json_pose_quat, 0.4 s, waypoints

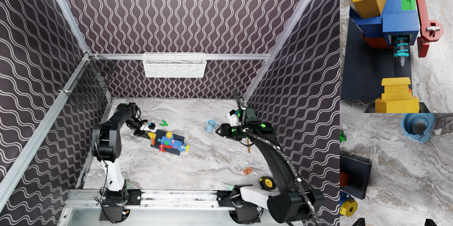R 284 -230 220, 42 32 -85, -6 -92 -38, 55. L 325 176 119, -17 -61 -77, -96 29 -2, 36. Camera -104 45 890, 62 1 -79, 1 -100 0
{"right": {"position": [0.284, -0.230, 0.220], "rotation": [0.183, -0.959, 0.071, -0.204], "gripper": 0.055}, "left": {"position": [0.325, 0.176, 0.119], "rotation": [0.267, 0.556, -0.759, 0.209], "gripper": 0.036}}

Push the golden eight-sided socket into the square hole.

{"right": {"gripper": 0.056}, "left": {"position": [0.318, 0.170, 0.109], "rotation": [0.278, 0.556, -0.757, 0.203], "gripper": 0.000}}
